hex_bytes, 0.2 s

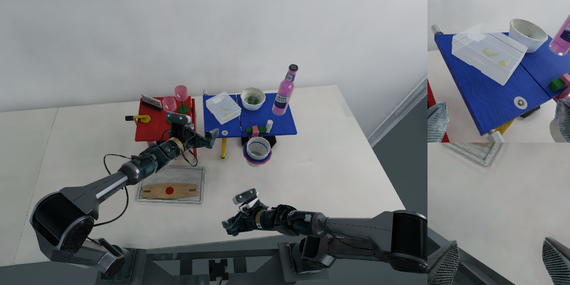R 79 832 238, -53 81 25, 78 34 52, 77. L -28 675 487, 56 39 73, 83 -32 -46, 98. Camera 916, 1 84 54, 100 -1 0

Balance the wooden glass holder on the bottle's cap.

94E6C8A118E689657338A85D5AA6B38E89BE893032
